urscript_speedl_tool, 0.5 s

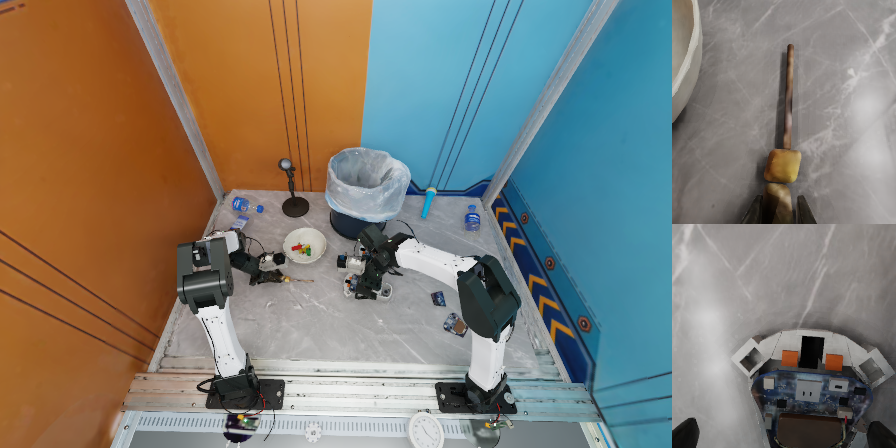R 91 813 423, -34 94 2, 21 5 98, 93. L -183 847 462, 70 71 -1, 0 -1 -100, 19. Camera 865, 1 77 64, 100 -1 0

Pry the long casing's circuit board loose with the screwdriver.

speedl(in_tool([0.002, -0.001, -0.001, 0.00, 0.01, 0.00]), a=5) # right
rq_move(1) # right
speedl(in_tool([-0.001, 0.001, 0.000, 0.01, 0.01, -0.01]), a=5) # left
rq_move(255) # left
